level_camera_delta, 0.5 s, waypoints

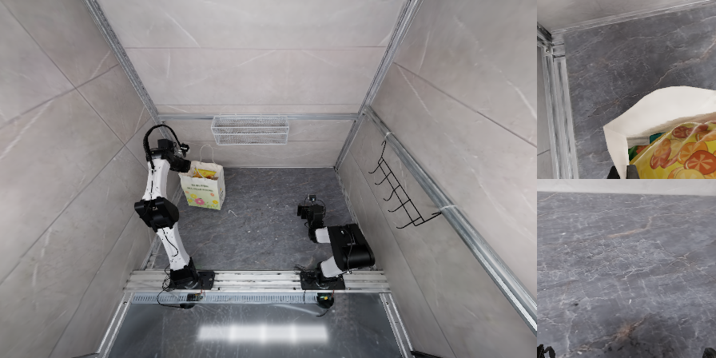R 233 826 487, 5 43 90, 100 -4 -4, 92. L -464 662 634, 2 85 52, 98 8 -16, 3. Camera 906, 0 77 64, 100 0 0

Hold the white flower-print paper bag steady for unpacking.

R500500500 L556433441508518514497
